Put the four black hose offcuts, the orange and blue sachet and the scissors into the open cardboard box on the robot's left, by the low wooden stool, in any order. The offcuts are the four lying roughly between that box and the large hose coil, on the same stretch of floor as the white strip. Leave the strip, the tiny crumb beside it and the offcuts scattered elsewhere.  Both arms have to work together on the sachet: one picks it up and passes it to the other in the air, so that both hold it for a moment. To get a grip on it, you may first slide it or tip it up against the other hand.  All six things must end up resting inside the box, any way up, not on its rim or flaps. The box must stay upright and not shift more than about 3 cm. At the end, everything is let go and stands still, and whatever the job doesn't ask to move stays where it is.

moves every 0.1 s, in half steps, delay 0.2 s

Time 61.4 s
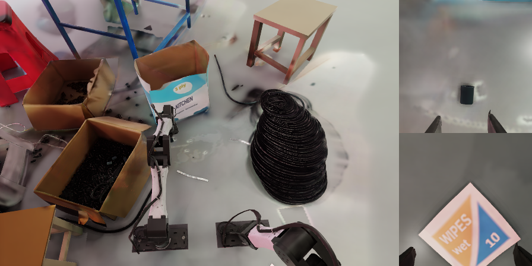C555 R573768235495597478400497509092 L448772438490595530593498537043

R490504495497506505500 L498504494
R488504496497504505500 L500504494
R491504497
R493502498
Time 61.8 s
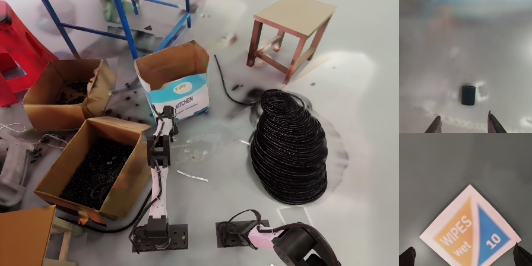C555 R573768235494597477401497510092 L448773438489595529593499537043

R496502499 L501492504
L499492504
L499490504
L499492504
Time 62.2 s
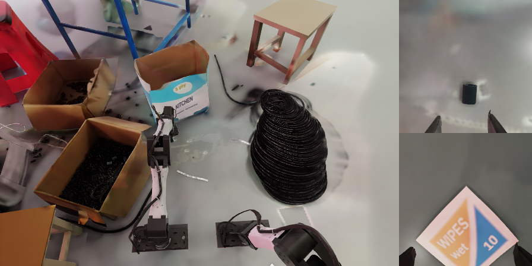C555 R572768234493597477401495511092 L448774437489595529593500537043

L499492504
L504518507502504499500
L509544510502508499500
L510564505500508500500
L509582497496506499500
L506574494495504497500
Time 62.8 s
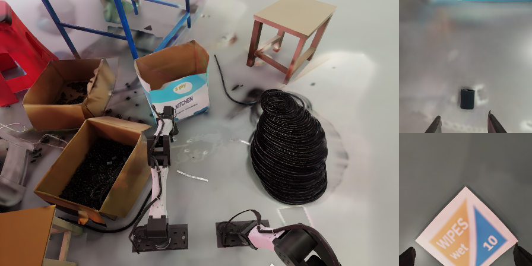C555 R572768234493597477401495511092 L448775439489594531593499536043

L504554501
L505532509
L504522511
L503522509
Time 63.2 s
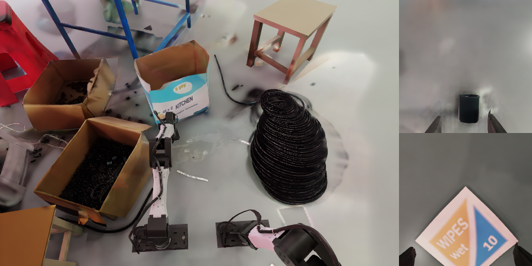C555 R572768234493597477401495511092 L449786437489595529594501534043

L504524505
L505522503499502498495
L503520501499500498495
L503514503501500497492
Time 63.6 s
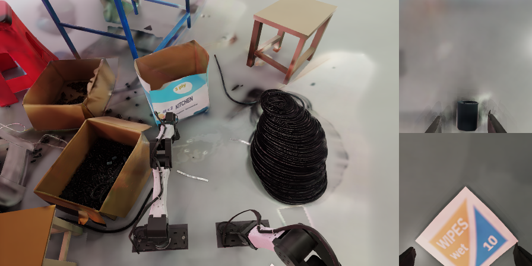C555 R572768234493597477401495511092 L449787438489595529594500534041

L503514503501500497492
L504514501499500498492
L504516499499500498492
L504514499499500498492
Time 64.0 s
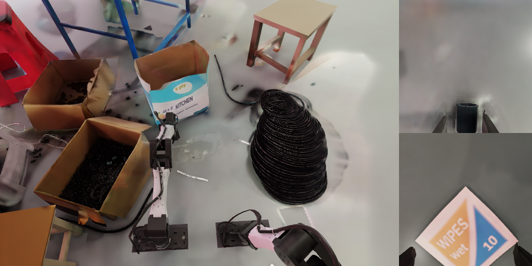C555 R572768234493597477401495511092 L449787438489595530594500534029

L504510499499500498492
L504504501499500498492
L504504499499500498492
L503504497499500498492
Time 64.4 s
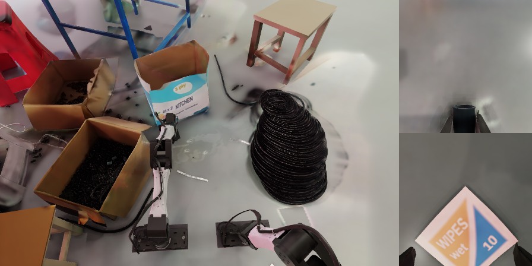C555 R572768234493597477401495511092 L449788439489595530594500534018

L503504495497500499493
L501504496497500499495
L501504496497500499495
L501504496499500498506
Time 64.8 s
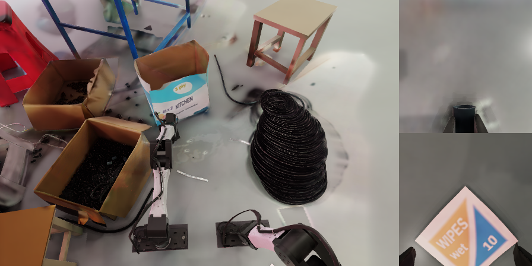C555 R572768234493597477401495511092 L449788439489595530594500534017

L501504496
L501504496
L501504496
R496520489494500500500 L499476498
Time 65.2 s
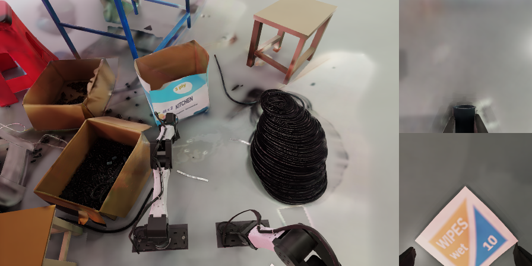C555 R572768234493597477401495511092 L449788439489595530594500534017

R492542477485498501500 L497450499
R483562474483496506500 L487398494497492497500
R475570477480492511500 L477344493499482496500
R475562481485492511500 L466294505509472495500
R475554489490494514500 L456260521518466496500
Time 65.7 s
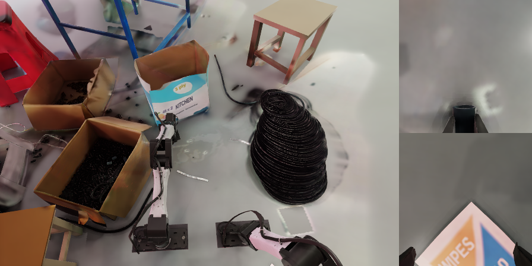C555 R573778229497594465401501512092 L449786432491598520594502535017

R483544493495496510500 L439256514520462496500
R490538495496496508500 L429270507518458496500
R495528491497498505500 L411288493517456494500
R500520487496498506500 L401296486520454496500
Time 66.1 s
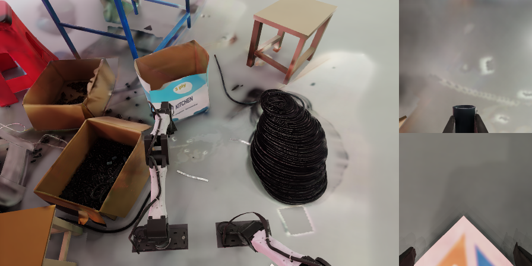C555 R570787229495593463401498510092 L445758429491598515587500549017

R503514482495498504500 L380320468520454496500
R508512479494498502500 L364338458520452498500
R508512485 L352376435516454497500
R507512489 L350416421509456495500
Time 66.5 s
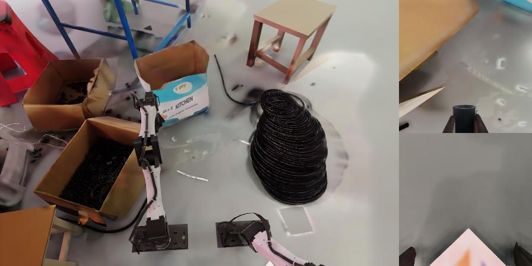C555 R569789229493592462401497510092 L429737423492599515574496568017

R506512492 L355470413504458494500
R506512494 L364502419504460494500
R506512494 L383536425504472499500
R506512494 L395554436507486502500
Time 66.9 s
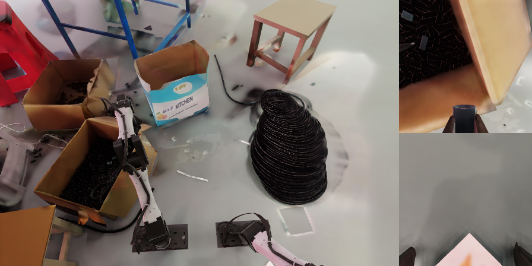C555 R569789228493592461401497510092 L404736409493599511555494583017

R506512494 L418572449508496504500
R506512494 L431582455506502504500
R506512494 L443588466504504505500
R506512494 L450606468501504504500
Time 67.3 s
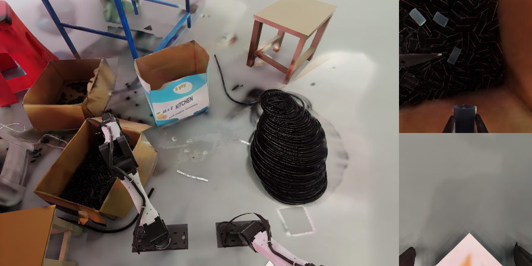C555 R569789228493592461401497510092 L390755400493599513548492588017

R506512494 L462610466
R506512494 L471604463493504498500
R506512494 L477570474
R506512494 L479544488
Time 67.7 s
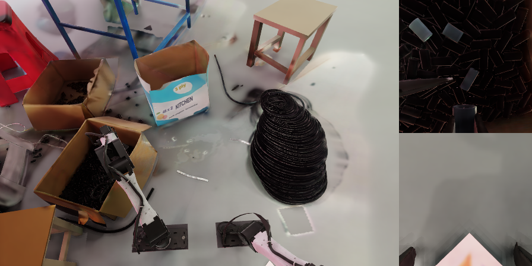C555 R569789228493592461401497510092 L385773396493599514548491587017

R506512494 L483530493
R506512494 L485532492
R506512494 L486524490
R506512494 L486512490
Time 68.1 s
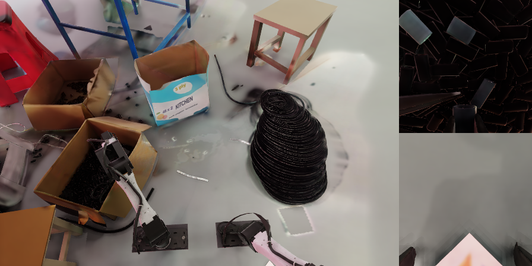C555 R569789228493592461401497510092 L384779396493599515549490587017

R506512494 L483498493
R506512494 L483496493
R506512494 L483496493499500504521
R506512494 L483496493499500504521
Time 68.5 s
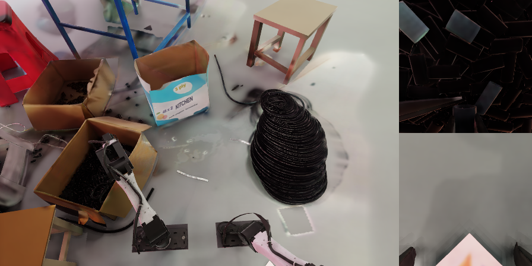C555 R569789228493592461401497510092 L384781395493599514549491587017

R506512494 L485498494499500504511
R506512494 L490498495
R506512494 L495498497
R506512494 L497498499
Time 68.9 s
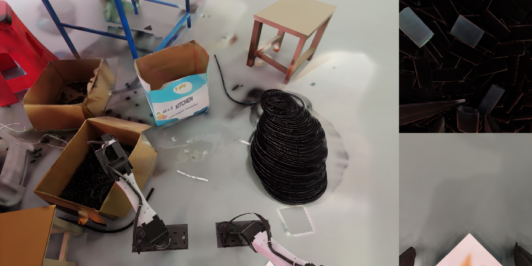C555 R569789228493592461401497510092 L383781395493599515549491586037

R506512494 L497496499
R506512494 L497496499
R506512494 L496496499
R506512494 L496494501
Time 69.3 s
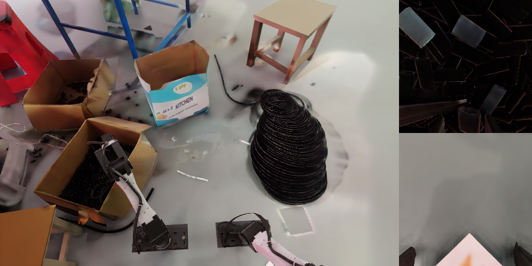C555 R569789228493592461401497510092 L383782395493599514550491586037

R506512494 L497494503
R506512494 L497494503
R506512494 L497494503
R506512494 L499494503
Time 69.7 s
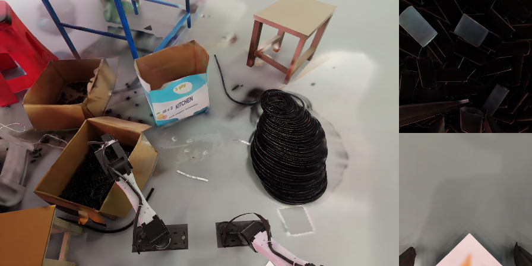C555 R569789228493592461401497510092 L383782394492599514550492586037

R506512494 L499494503
R506512494 L499494503
R506512494 L499496503
R506512494 L499496503
R506512494 L499496503
R499498496503502501500 L501478502
R491484497503506501500 L503462501
R488486508503506501500 L506428498
R489486518 L506394500
R501490534 L504366507505500503500
R508490544497500499500 L505354509506500504500
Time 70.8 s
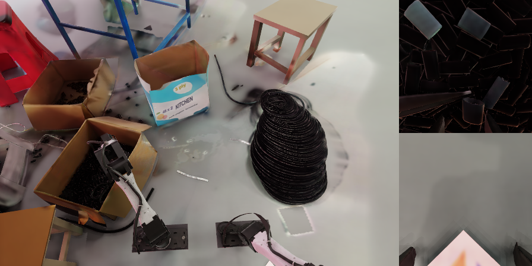C555 R567789230491592463401496512092 L384776392494599512550493587037

R530490553497488499500 L513356506506508498495
R545490561499480498500 L515360508508518493495
R559490565499472498500 L521360512513526489493
R564490567499466496500 L524354515517532488495
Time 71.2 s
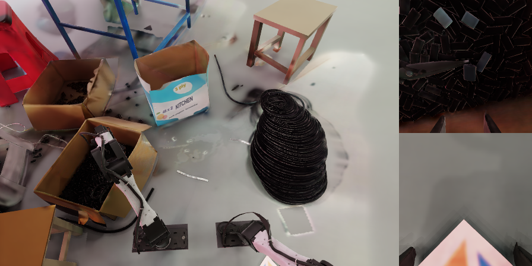C555 R569789240493593464400495506092 L386756390496599509551494586033

R566492573501460496500 L542358505520538483500
R567492575503458497500 L558368498521544480500
R567492577505454496500 L584400485520546479500
R566492579505452496500 L599430476522548476500
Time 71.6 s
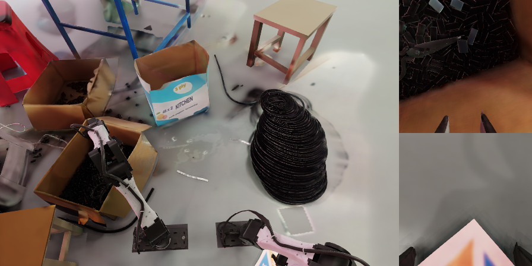C555 R577789251500593465401494486092 L391739387505599510562489578028

R559492584508448497500 L618470461515546474500
R555490585508446497500 L627496456511546471500
R549490591508444499500 L630514459512546473500
R546490596506444500500 L629520464515544474500
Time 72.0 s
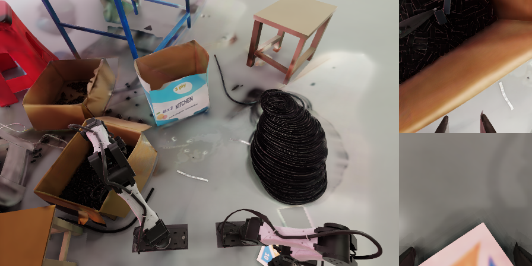C555 R586789265510595469410495456092 L406731378520597513575476562028

R540490603506444500500 L625526463513542475500
R535490606506444500500 L623532464513540475500
R527488607506444498500 L617544464511538475500
R519490609506444498500 L614550462511536475500
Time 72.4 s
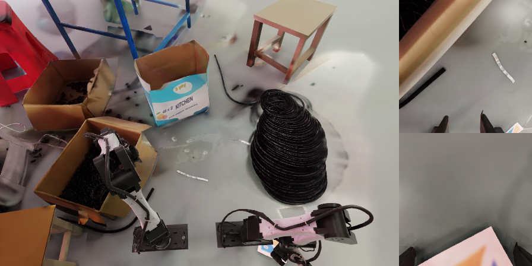C555 R590789281515596476428494431092 L424738370533594510583466544028

R508490609506446498500 L610554464511534475500
R500490609506448500500 L608556462509532476500
R489488607506450500500 L606558463509532476500
R482488605506452500500 L606564463508532474500
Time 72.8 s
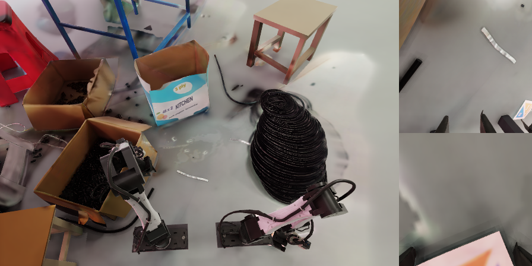C555 R589789298520597483453494412092 L440749362542590506586458529028

R472488602506454500500 L606570459505532471500
R465488598506456500500 L608578452501534470500
R454488591506462500500 L606580446498534469500
R447488587508466497500 L606578446499532471500
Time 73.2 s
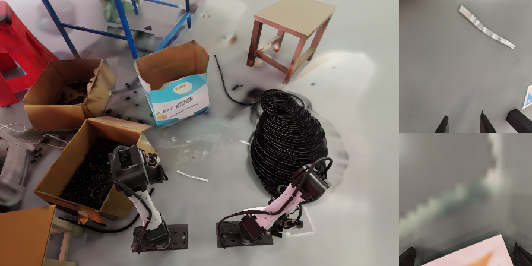C555 R583789312521597490481494402092 L454761357550587503586450512028

R438488581508470497500 L597570449497530472500
R430488574505474496500 L589560452496526474500
R433490564505476496500 L574546461496520476500
R439488558506478494500 L562536465497516478500
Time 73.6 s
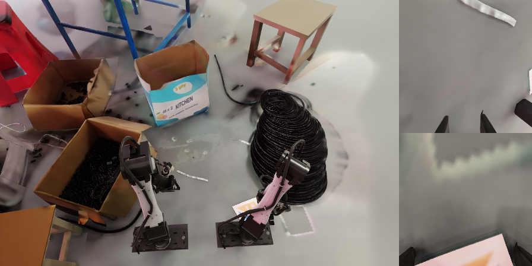C555 R571789325521598496505494400092 L467774350557582495582443497028

R454488547506482494500 L548522472496512482500
R463488540504482494500 L539514477497508484500
R484488528504490494500 L530506482496506487500
R497488524506496494500 L526504483496504487500
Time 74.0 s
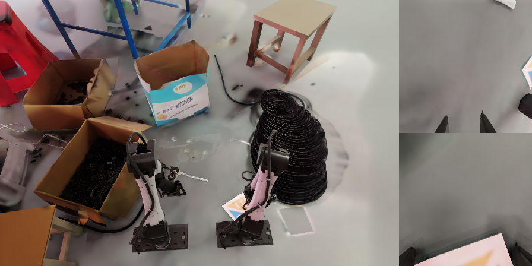C555 R561789331521598500520495402092 L472778347560580491579440492028

R507488521506500494500 L522504484494502487500
R506488517504500494500 L522502484494502489500
R506488517504500494500 L521502487494502489500
R506488517504500494500 L521502487496502489500
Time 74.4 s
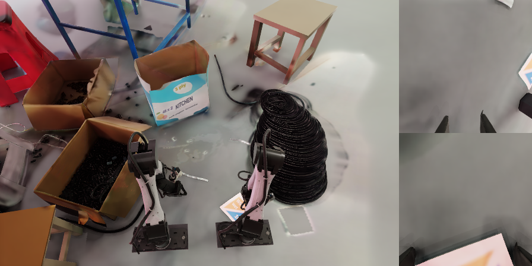C555 R560789331521598500522495403092 L473779347560579491579439491028

R508490516504500494500 L516502491497502491500
R505494509 L511500494498500494500
R503498501 L506498498
hold
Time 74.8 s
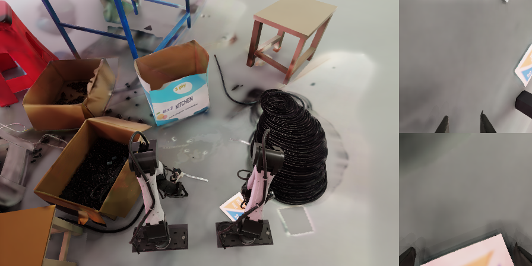C555 R560787333524597502522496402092 L475779345564576489576436492028

hold
hold
hold
hold
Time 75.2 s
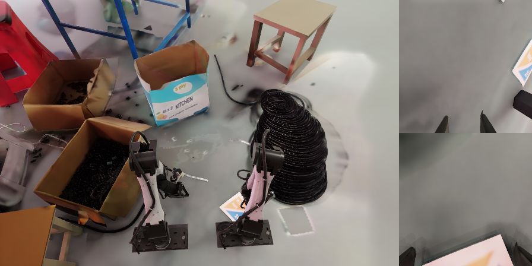C555 R561787333524597502522496402092 L475779345564576489575435492028

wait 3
R486500509500492500500
R474500517500482500500
R461500523500474500500
R459500528502470499500
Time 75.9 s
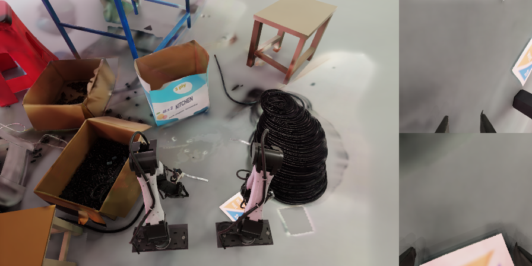C555 R559787334524597502526496404092 L475779345564576489575435492028

R449500538502464499500
R443500544502458499500
R432500550504458499500
R425498548504460499500
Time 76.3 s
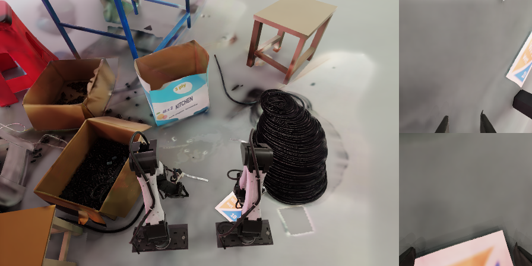C555 R550787337523597506544495411092 L475779345564576489575435492028

R420498543504466499500
R418498544506474500500
R416498545506480500500
R415498543505486503500
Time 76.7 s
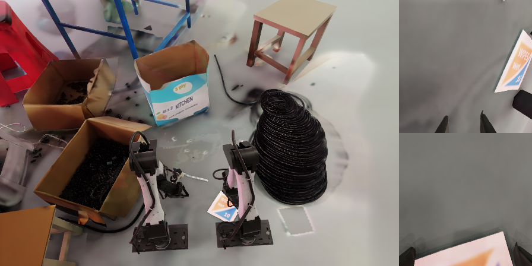C555 R537788342522597511565494424092 L475779345564576489575435492028

R413498541505488503500
R411500542505488503500
R410500540506484504500
R411502536505482503500
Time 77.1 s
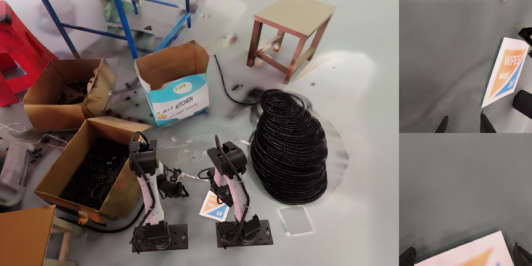C555 R523787347521597513573494432092 L475779345564576489576435492028

R421506524501484502500
R430510519500484500500
R445514512498488501500
R457518504496490499500
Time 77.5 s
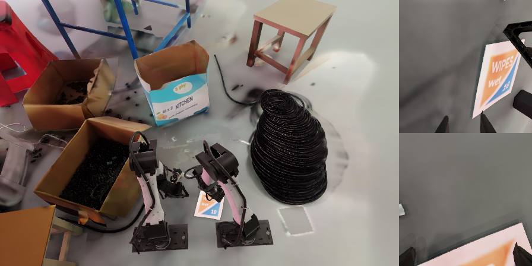C555 R508785353516597519581498441092 L475779345564576489576435492028

R477518499495494497500
R491518499
R506494506
R516470516
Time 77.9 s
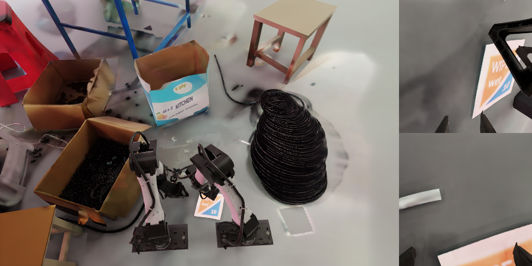C555 R503785354515597520584498445092 L475779345564576489576435492028

R514454516502492520500
R508440523512484544500
R511456490512470561500
R510480459506458570500
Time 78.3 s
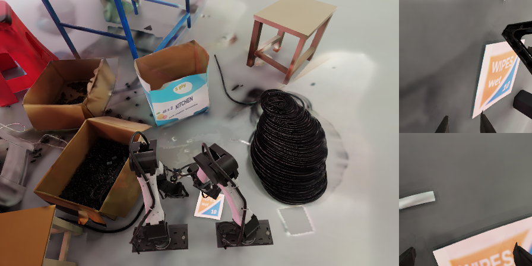C555 R506779356508597523583506445092 L475779345564576489576435492028

R503494438504450575500
R492494431503444579500
R483490430507440584500
R478492419507436586500
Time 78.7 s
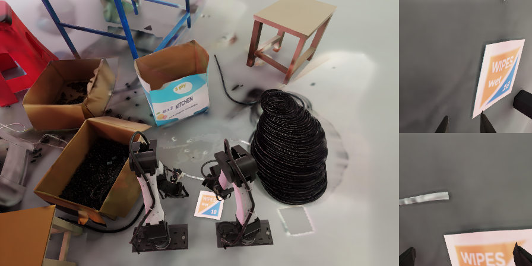C555 R511775354476592532582537456092 L475779345564576489576435492028

R473484418513438590500
R471468430522440594500
R471460451529448587500
R475452481543458579500
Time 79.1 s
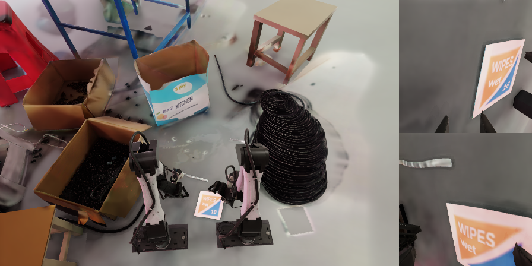C555 R513778341433572517565569468092 L475779345564576489576435492028

R482458502549470560500
R488468508548482543500
R493476511540492527500
R494484508528498520500
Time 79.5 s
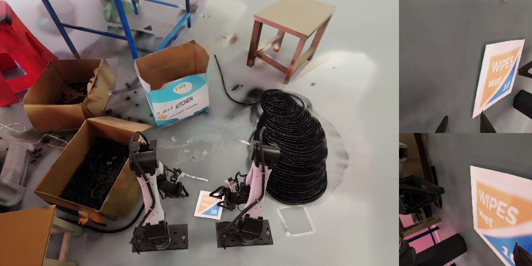C555 R511774337413548509546586480092 L475779345564576489576435492028

R496488506518500515500
R496492506511502513500
R497494505506504513500
R497494503504504513500
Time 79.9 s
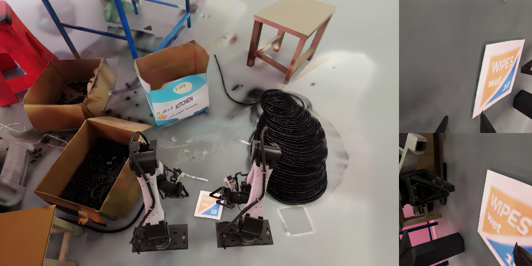C555 R511773338410543510542590493092 L475779345564576489576435492028

R497494503503504509500
R499494503503502508500
hold
hold
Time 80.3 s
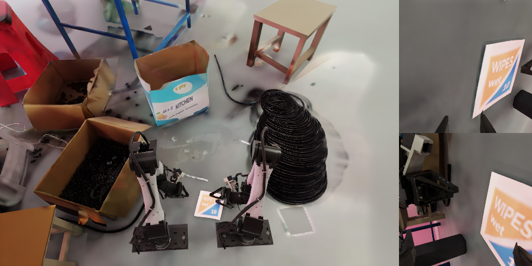C555 R510772338408538512538593494092 L475779345564576489576435492028

hold
hold
hold
R517502488499502498500 L519500494500504500500
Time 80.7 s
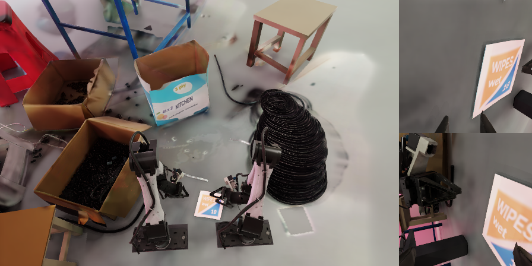C555 R510772339408537513536593495092 L475779345564576489576435492028

R537502477499506498500 L535500486500508500500
R556506467505508496500 L557500475497510499500
R567512461514504491500 L567498472497510499500
R558516464519498487500 L559496474495506497500
R542518469522492484500 L546494481493504498500
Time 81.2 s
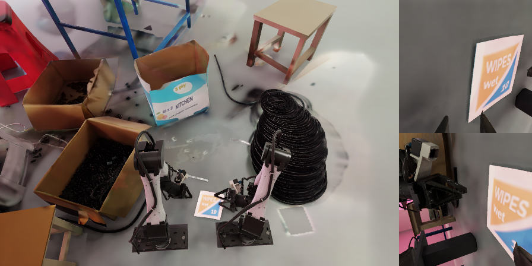C555 R518770334408533520529594481092 L482780342562577486576436485028

R522516476516486486500 L526496489495498497500
R508512480511486488500 L515496495497496497500
R499510484504488492500 L508496497497496497500
R498506486500492494500 L508494497
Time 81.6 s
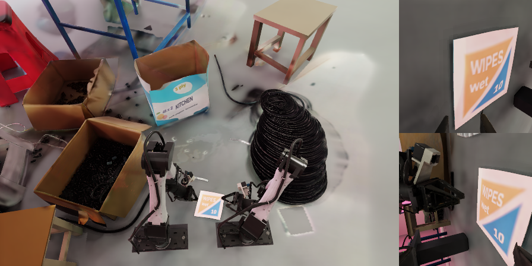C555 R524771333409535523534594490092 L487780340561578484576437484028

R498506488499494496500 L508494499
R498504488499494496500 L508494499
R499504490499496496500 L506496500
R497502492 L504498499
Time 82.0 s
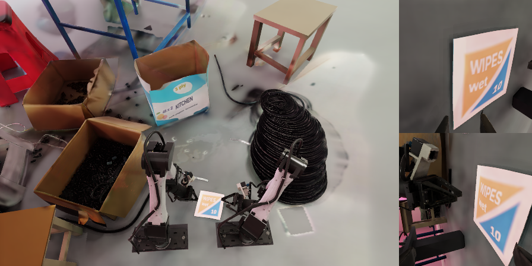C555 R524772332409536522536593492092 L487779340562577484576437485028

R498500494
R497498497
hold
hold
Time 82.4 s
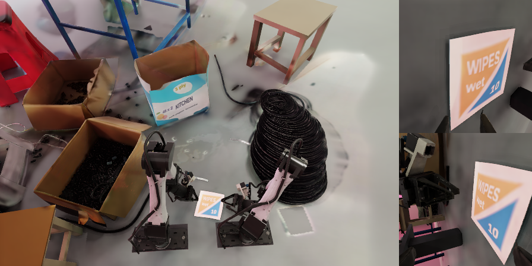C555 R524772331410538520537593492092 L488779340562576484575436485028

hold
hold
hold
R497510499 L507512489
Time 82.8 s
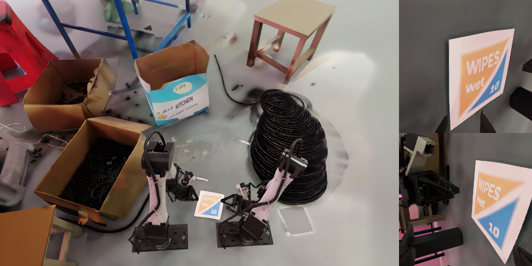C555 R523772331410538520537593492092 L488779340563576484575435486028

R493522498 L513522481498502501500
R490530495 L511532477
R490530495496502506500 L504542473490500501500
R496530499 L498546475490498501500
